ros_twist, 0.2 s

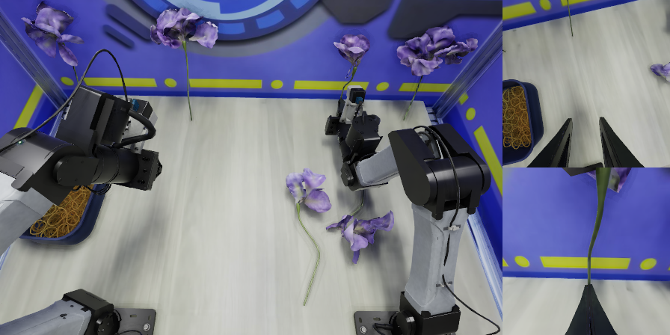R 552 -238 81, 100 2 -7, 2 -100 0, 2. L 271 210 205, 47 -13 -87, -24 -97 2, 38. Camera -11 5 702, 50 1 -87, 1 -100 0

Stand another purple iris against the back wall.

right_twist: {linear: {x: 0.010, y: 0.000, z: -0.015}, angular: {x: 0.00, y: -0.02, z: -0.01}}
right_gripper: {position: 0.000}
left_twist: {linear: {x: 0.000, y: 0.000, z: 0.000}, angular: {x: 0.00, y: 0.02, z: 0.00}}
left_gripper: {position: 0.038}
